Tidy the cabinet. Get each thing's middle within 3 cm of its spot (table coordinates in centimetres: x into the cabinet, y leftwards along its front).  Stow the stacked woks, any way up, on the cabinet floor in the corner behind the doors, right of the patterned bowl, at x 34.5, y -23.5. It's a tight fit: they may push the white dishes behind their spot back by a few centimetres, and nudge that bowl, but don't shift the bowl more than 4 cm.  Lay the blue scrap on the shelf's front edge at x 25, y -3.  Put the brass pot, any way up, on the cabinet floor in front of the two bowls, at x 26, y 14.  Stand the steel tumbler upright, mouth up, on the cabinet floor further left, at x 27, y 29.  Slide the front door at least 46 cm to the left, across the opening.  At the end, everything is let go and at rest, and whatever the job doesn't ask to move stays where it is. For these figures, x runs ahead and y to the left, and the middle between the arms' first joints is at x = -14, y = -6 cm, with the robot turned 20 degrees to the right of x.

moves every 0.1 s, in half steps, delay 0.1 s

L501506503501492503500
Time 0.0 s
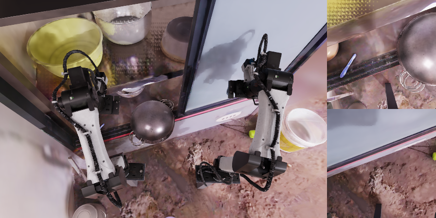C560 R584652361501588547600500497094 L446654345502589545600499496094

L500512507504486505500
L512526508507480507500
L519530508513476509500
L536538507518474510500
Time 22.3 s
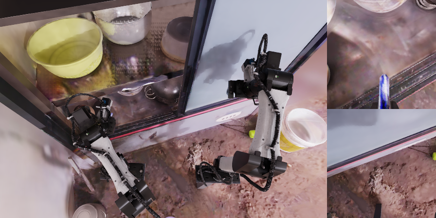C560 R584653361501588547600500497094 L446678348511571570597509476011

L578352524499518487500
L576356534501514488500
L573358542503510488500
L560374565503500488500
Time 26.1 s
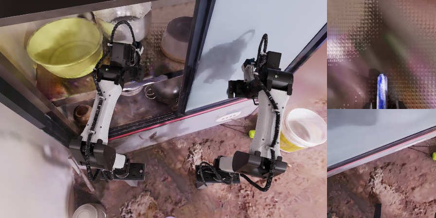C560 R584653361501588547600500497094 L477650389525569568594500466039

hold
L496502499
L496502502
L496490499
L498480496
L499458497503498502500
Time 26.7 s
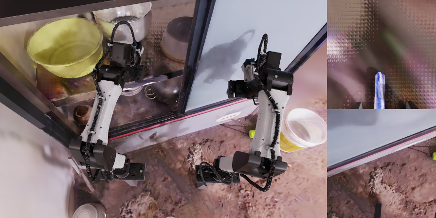C560 R584653361501588547600500497094 L477650387524571566594499466040

L503436507509498501500
L504428493519504503500
L503432473526508508500
L501446445538514516500
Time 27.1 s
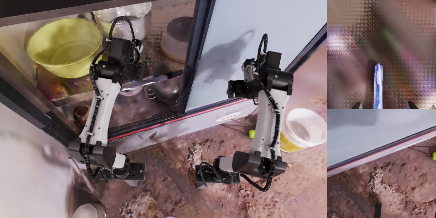C560 R584653361501588547600500497094 L477645384523572565594500466040

L498442424551518520500
L493456421560520521500
L491460438569520520500
L484488467569516523512
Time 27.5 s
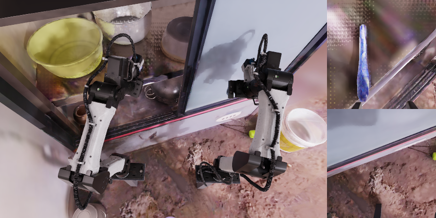C560 R584653361501588547600500497094 L475647366522566572590514459040

L479508488568512524512
L469524513571508531514
L460526531577504535508
L445516552583496541513
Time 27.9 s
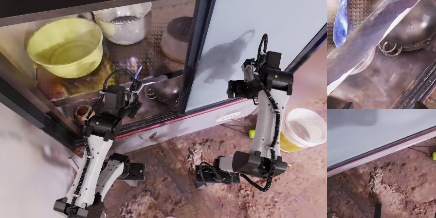C560 R584653361501588547600500497094 L470665358519557580584533457059

L435500567588490548509
L431476577587486549511
L427460579587484549507
L426436571586484548510
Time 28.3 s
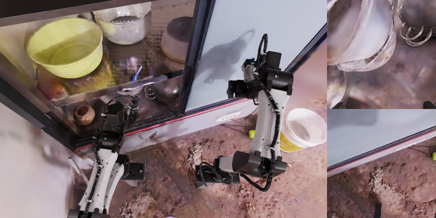C560 R584653361501588547600500497094 L460683364503543590575558470074

L425420561584482547507
L431408552578482545507
L435404543575482543500
L433396535572482539500
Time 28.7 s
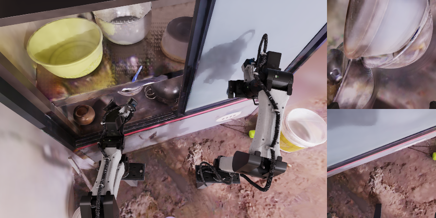C560 R584653361501588547600500497094 L448688372488526596564576487084

L432390526571482538500
L435386521569482534500
L442386519567486533500
L448388520562490530500
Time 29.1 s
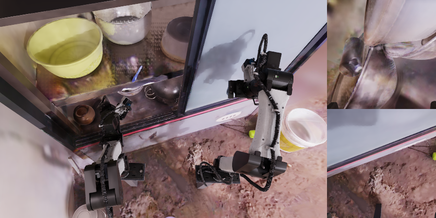C560 R584653361501588547600500497094 L436690376474515595556583502084

L452388521559492527500
L462392525557496519500
L467398531554498512500
L474402538552502506500
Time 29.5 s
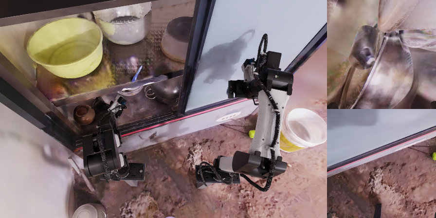C560 R584653361501588547600500497094 L428692380467509594553584511084

L478406540548504501500
L486410539544506499500
L490418537538508497500
L494422527536508500500
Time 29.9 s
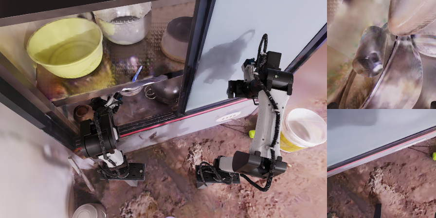C560 R584653361501588547600500497094 L424690386467504594557581516084

L494428523532506502500
L498432513531504504500
L501430510530504506500
L501458503518502505500
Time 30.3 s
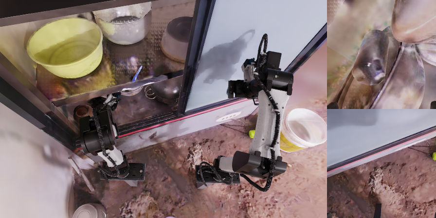C560 R584653361501588547600500497094 L424690388468504595560578517084

L499486497507500504500
L499486497507500504500
L499484497507500504500
L499476497510500507500
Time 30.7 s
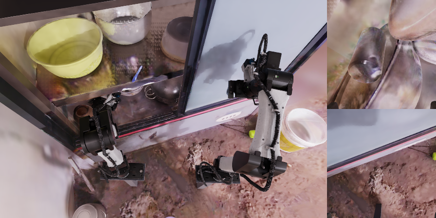C560 R584653361501588547600500497094 L424691388468507595561578515084

L498472499513500506500
L500466500514500507500
L498466499514500507500
L498466499514500507500
L498464499514500507500
